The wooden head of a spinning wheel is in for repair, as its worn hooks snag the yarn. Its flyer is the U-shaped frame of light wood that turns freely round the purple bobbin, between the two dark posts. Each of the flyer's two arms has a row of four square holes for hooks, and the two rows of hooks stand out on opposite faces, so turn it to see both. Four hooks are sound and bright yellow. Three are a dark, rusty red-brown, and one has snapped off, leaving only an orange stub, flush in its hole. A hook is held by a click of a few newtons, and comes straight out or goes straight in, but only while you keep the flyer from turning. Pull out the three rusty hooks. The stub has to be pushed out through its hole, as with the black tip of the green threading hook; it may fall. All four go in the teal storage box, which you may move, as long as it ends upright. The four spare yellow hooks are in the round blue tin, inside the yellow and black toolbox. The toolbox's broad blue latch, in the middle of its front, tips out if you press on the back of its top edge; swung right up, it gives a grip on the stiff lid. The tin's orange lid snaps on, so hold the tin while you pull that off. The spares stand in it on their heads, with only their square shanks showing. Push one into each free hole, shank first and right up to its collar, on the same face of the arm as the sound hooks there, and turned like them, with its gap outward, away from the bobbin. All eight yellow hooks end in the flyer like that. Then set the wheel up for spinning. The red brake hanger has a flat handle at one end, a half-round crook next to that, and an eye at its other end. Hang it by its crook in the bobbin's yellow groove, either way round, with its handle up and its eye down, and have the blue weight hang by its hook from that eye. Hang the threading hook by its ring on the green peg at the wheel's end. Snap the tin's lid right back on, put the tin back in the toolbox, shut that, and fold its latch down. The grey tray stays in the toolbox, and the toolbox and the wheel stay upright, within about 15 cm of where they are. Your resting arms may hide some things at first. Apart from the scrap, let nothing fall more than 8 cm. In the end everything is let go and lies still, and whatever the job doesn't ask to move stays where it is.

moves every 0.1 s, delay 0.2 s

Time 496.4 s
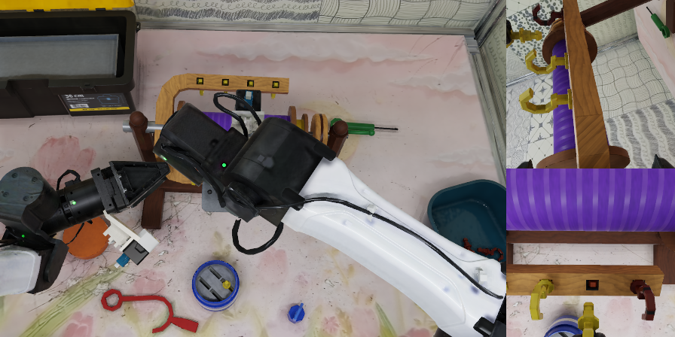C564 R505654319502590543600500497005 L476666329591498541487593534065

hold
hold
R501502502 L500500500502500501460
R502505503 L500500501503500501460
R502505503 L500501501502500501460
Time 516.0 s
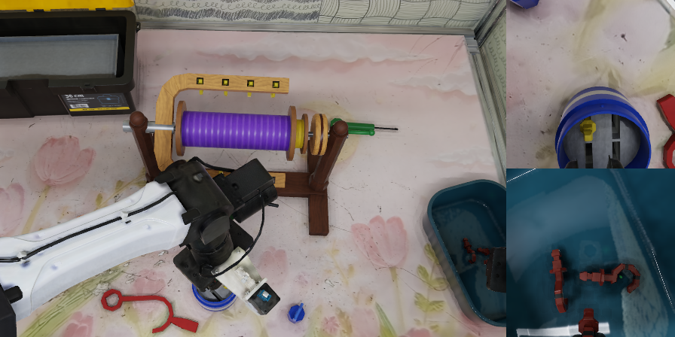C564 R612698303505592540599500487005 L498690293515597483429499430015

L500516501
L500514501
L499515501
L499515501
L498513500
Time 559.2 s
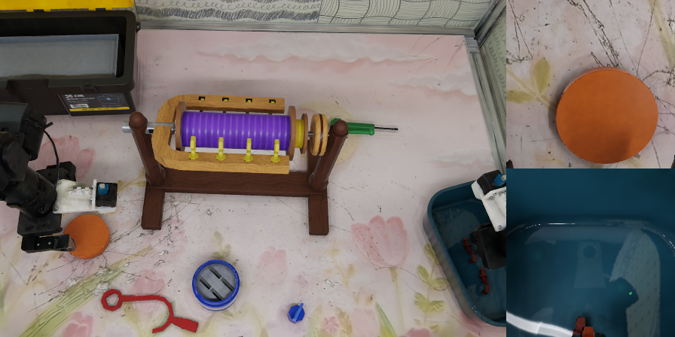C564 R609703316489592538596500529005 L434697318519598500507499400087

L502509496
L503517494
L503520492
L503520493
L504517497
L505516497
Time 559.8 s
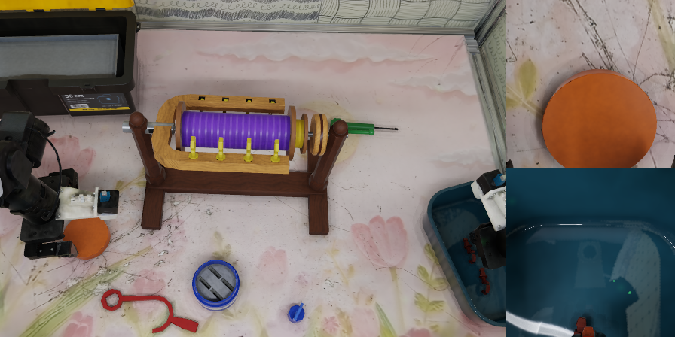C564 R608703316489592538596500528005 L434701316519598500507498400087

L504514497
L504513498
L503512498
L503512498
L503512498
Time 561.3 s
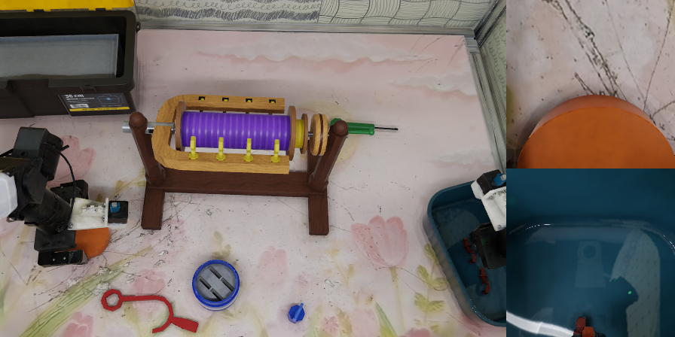C564 R608703316489592538596500528005 L436709316520598501508499400087

hold
hold
R500500500501500500526 L500500500500500500460
R500500500501500500526 L500500500500500500460
R500500500500500500518 L500500500500500500460
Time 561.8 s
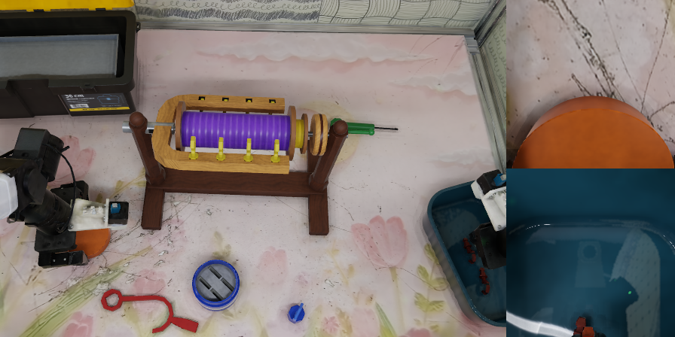C564 R608703316489592538596500528009 L436709315520598500508499400083

L500500500500500500460
L500500500500500500460
hold
R499486500
R499471500
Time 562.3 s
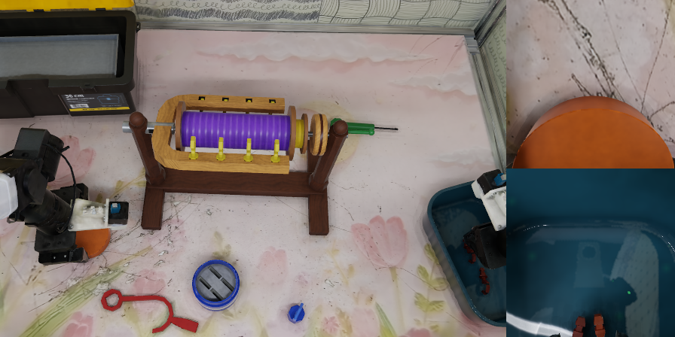C564 R608702316489592538596500528030 L436709315520598500508499400078

R500464501
R494455508499495498500 L500486500
R485454511496491498500 L500472500
R478467516493487496500 L504459496500498500490
R477483517492486495500 L509449495502497500490
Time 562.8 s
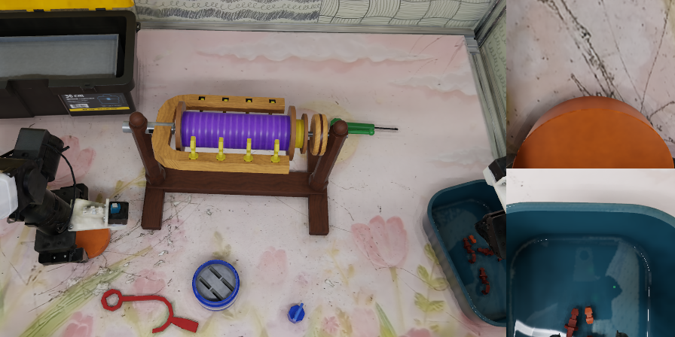C564 R609690319490591540595496531030 L436709315520598500508498400078

R478498514491487495500 L512449490502496500490
R483505515490488494500 L518460481500493500490
R486505518491488493500 L523469474498490501490
R487503521493487492500 L528475470498487501490
R492502514494491494500 L518482478498488501490
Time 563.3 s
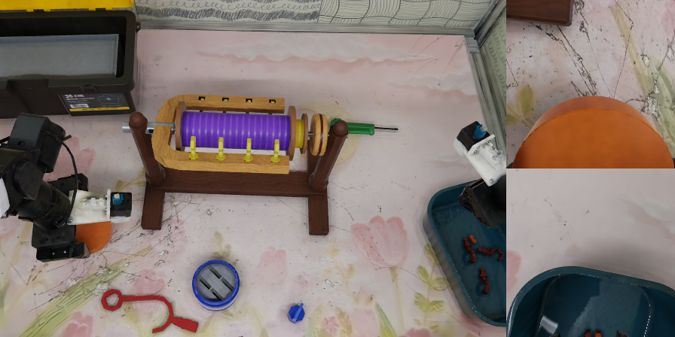C564 R599683328489594533587492550030 L441694312520598503510501401078

R492503514494490493500 L517486479499486501490
R491504516494489493500 L521488479499485502490
R486504522494486492500 L529486475500485502490
R491504515495489494500 L520487483500487501490
R492505515494489493500 L520490488501484501490
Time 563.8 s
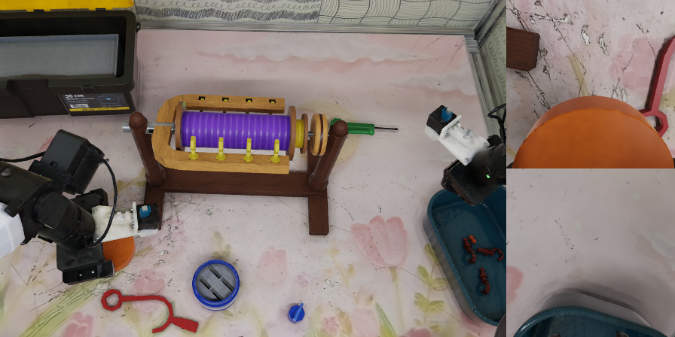C564 R592683336492596527577489562030 L454688303520598503520499402078

R491506516494488492500 L524491491501483501490
R487507522494486491500 L535490490502484501490
R490508515494489494500 L527490497503486500490
R492508514494489493500 L530491505504485499490
R491508516494488492500 L535493507505484499490
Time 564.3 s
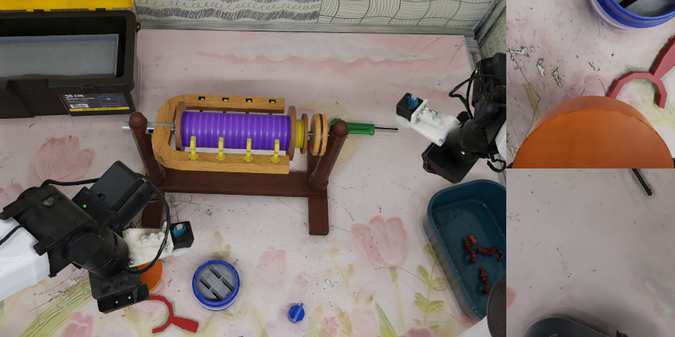C564 R586684344496597522565486575030 L465687294516599502531496405078

R486510521493486491500 L545494506505485498490
R489510515494488493500 L536493508506488497490
R491512513493489493500 L535493510506486497490
R492512514493488492500 L538493510506486497490
R488513521493486491500 L548494508506486497490
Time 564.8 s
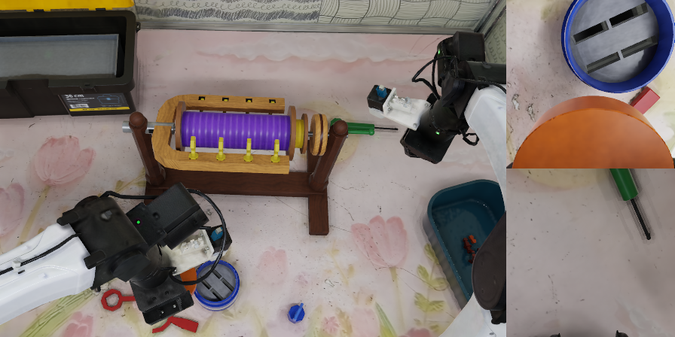C564 R580685352500598518552484584030 L477688291514599503542497409078

R489513514494488493500 L538494509505489497490
R488516515492486492500 L529502510505489497490
R487517519491484490500 L522509511505490497490
R488516521493485491500 L520509510506493497490
R485520518492484491500 L515505509505495497490
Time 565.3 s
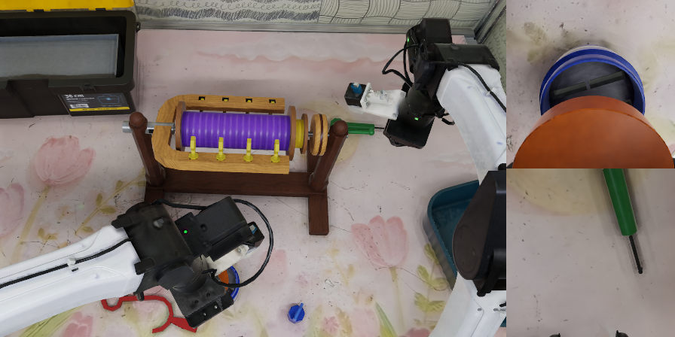C564 R574688360506599515538484591030 L490690291513599505552498415078

R488519513491485491500 L509499509505497497490
R489517516492485491500 L505497509505498498490
R493516509492488492500 L503497508504498499490
R495515504491490493500 L502497507504499499490
R497513503492491493500 L502497507504499499490
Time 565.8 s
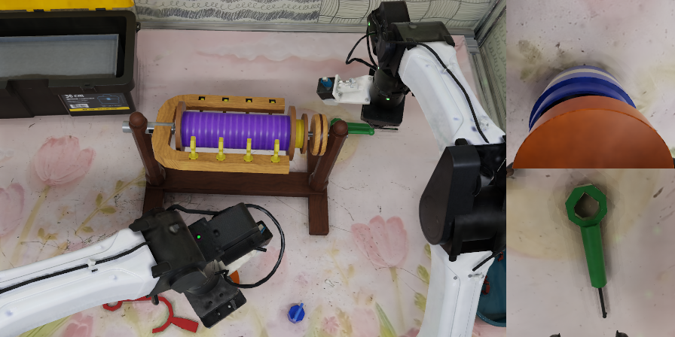C564 R567693371512598513519485597030 L493693292514599507556498417078

R497513504493492494500 L502498506504499499490
R497514501493492494500 L502498505
R498514500493493494500 L501498503
R499514500493494495500
R499514501493494495500
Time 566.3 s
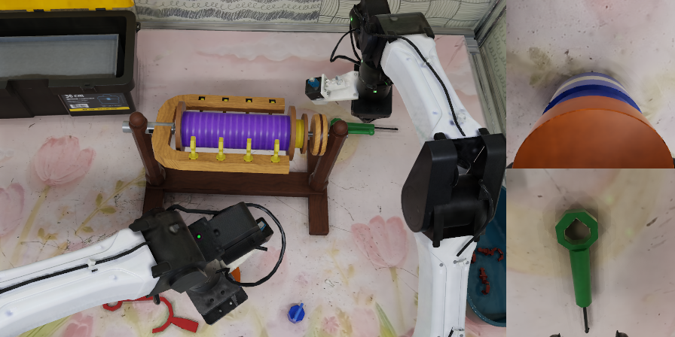C564 R564694374515598511509487599030 L494693293515598511557500418078

R498514500493494495500
R499514497493495495500
R501512494494496496500
R503511493494498497500
R504511494495498497500
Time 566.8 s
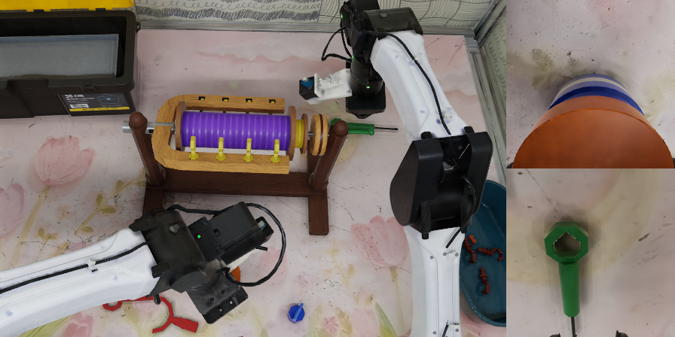C564 R562695377517598511504488599030 L494693294514598511557501418078

R504511494495499497500
R504511495495499497500
R503510495495499498500
R502508497496499498500
R501502499
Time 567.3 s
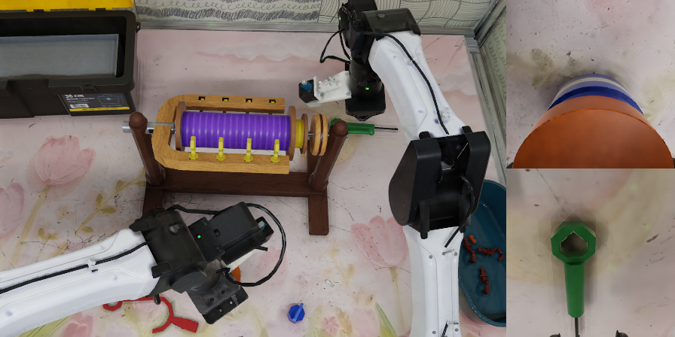C564 R562697376519598508502491600030 L494693294514598511557501418078

R500498500
R500497501
hold
R499498501
hold
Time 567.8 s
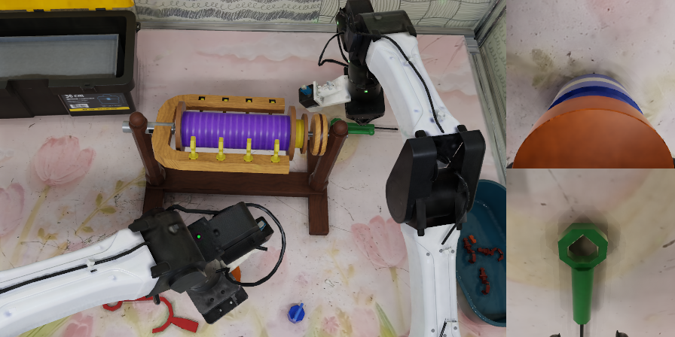C564 R563699375520598506501494600030 L494692294515598511557501418078

hold
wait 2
L500502499
L500504498
L500505498
L500505498
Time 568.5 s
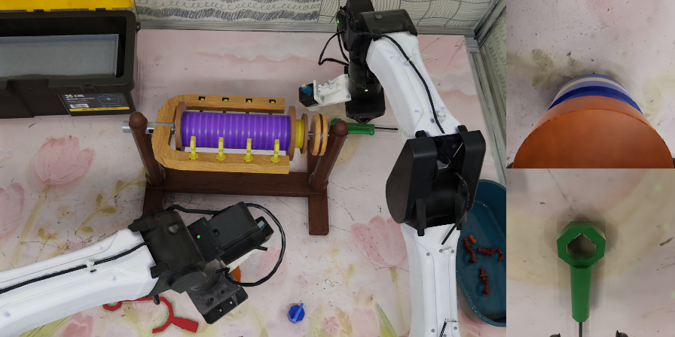C564 R563698375520598506501494600030 L494692293515598511557501418078

L501503500
L501502500
L502500501
hold
hold
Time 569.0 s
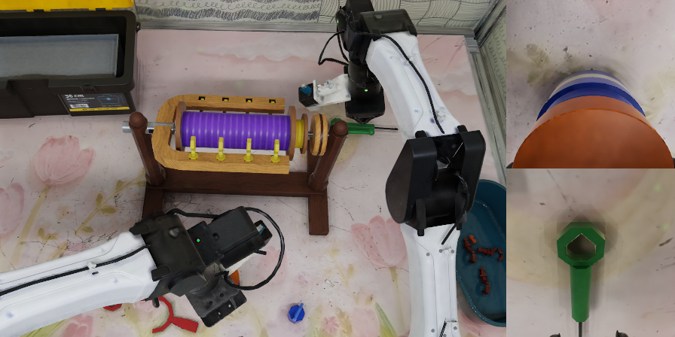C564 R563698375520598506501493600030 L493694293514598511557501418078

hold
L502503501499500500490
L502505502
L502508501498500502490
L501510501498500503490
L500514501498500503490
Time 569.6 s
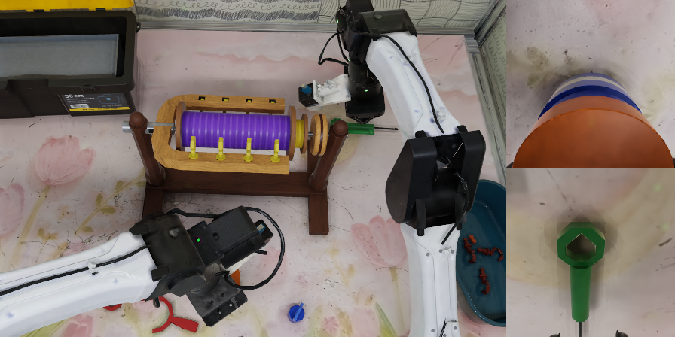C564 R563698375520598506501493600030 L494694293515598511557501418078

L500516501
L500517501
L499518501499500501490
L500517501
L500517501
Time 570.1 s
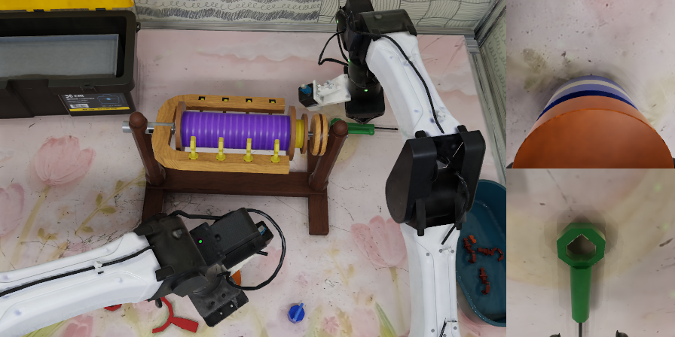C564 R563698375520598506501494600030 L494696293514598511557501418078

L500517501500500500490
L500518501
L500515501
L500513502
L499513502
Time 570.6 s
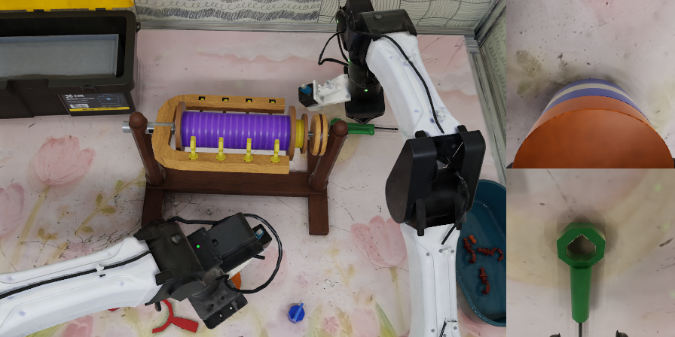C564 R563698375520598506501494600030 L494698293516598512557501418078

L499513501
L499513501
L499513501
L499513502
L499513502
L499513501
L499513502
L499513502
L500513501
L499513502
L499506502499500501514
L500499502499500501511
L500499502503500495510
L501498501507500490500
L501498502511500484500
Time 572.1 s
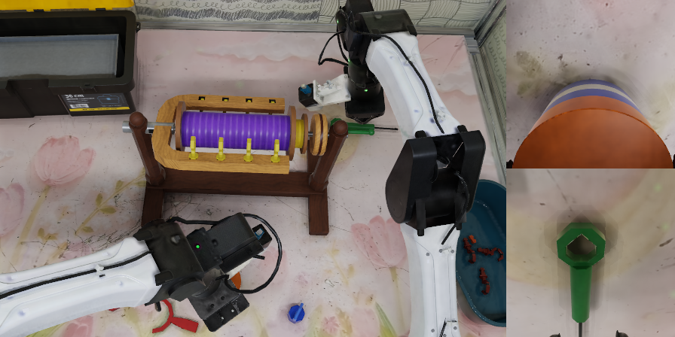C564 R563698375520598506501494600030 L494698293517598512557500418087

L506495504514500479500
L511495508517500477500
L514494510518500476500
L515493512518500475500
L516491513519499474500
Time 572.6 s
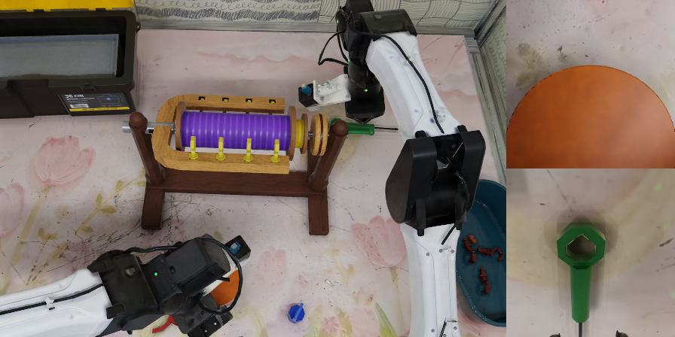C564 R563698375520598506501494600030 L491700290534591523557499418087

L516489513517500476500
L517486513516500479500
L518484513514500481500
L515484512514500483500
L513486510513500484500
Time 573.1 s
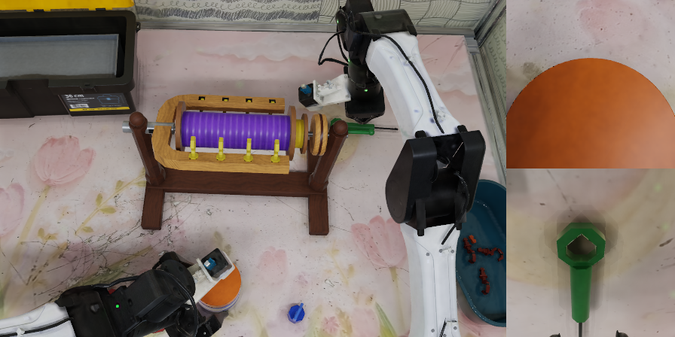C564 R563698375520598506501494600030 L492702291554576536557499418087

L511487509512500485500
L511487509512500485500
L510489509512500486500
L509491508509500490500
L508491507507500493500
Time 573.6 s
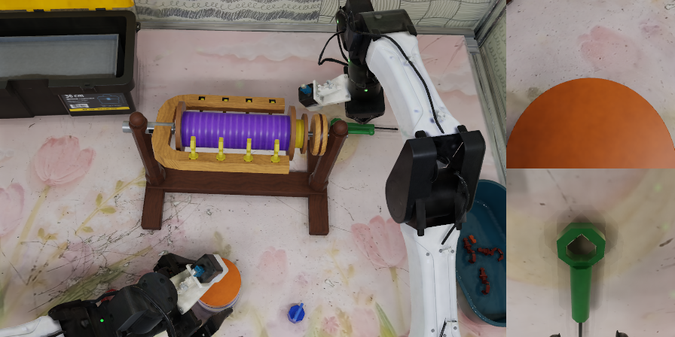C564 R563698375520598506501494600030 L494701292565562544557499418087

L508489507506500494500
L505493505505500496500
L503497504503500499500
L502499503
L502499503
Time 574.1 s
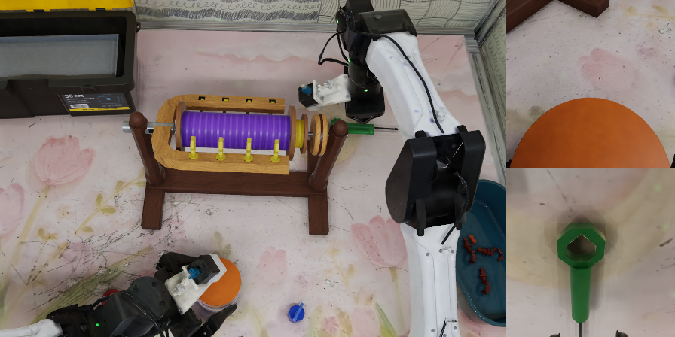C564 R563698375520598506501494600030 L495699293569555547557499418087

L502498503
L502498502
L502497502
L502498501
L501498501
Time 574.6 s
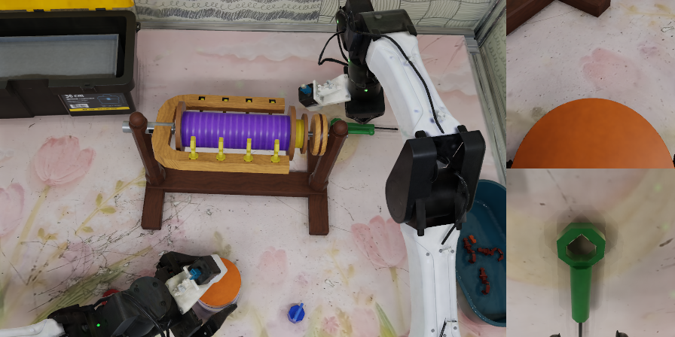C564 R563698375520598506501494600030 L495699294569555548557500418087

L501498501
L502498501
L502498501
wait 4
L499501500500500500460
L499501500500500500460
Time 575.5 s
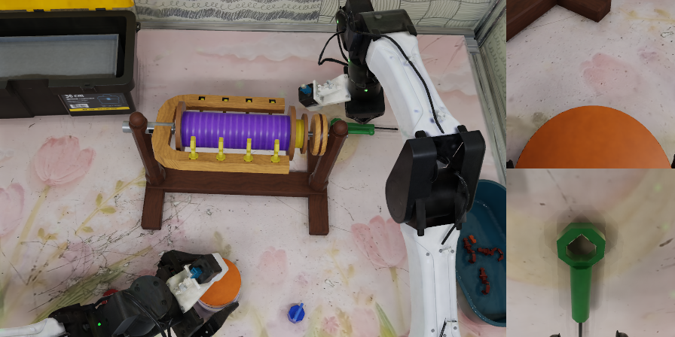C564 R563698375520598506501494600030 L496698294569554548557501418087

L499501500500500500460
L499501500500500500460
L499501500500500500460
hold
hold
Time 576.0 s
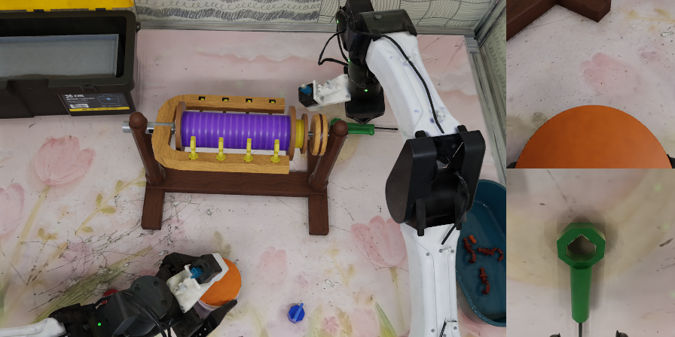C564 R563698375520598506501494600030 L496698294569554548557501418078

L499489499
L499477499
L497457501500499500490
L497440505501498499490
L484449512500494500490
L469471517498490503490
L458493520496487506490
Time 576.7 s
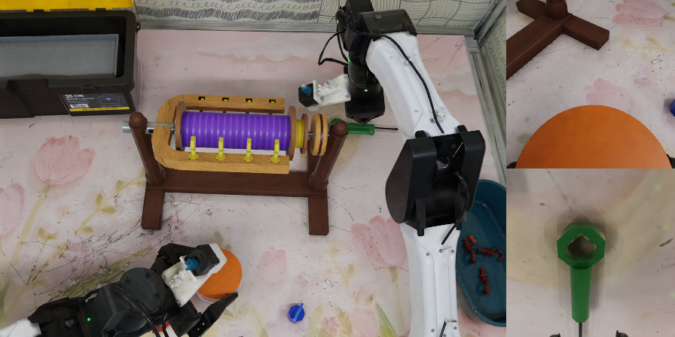C564 R563698375520598506501494600030 L496684295571550550557500418078

L467502513496491506490
L471495513498492503490
L470490516499491501490
L464485522500489500490
L474485516500492499490
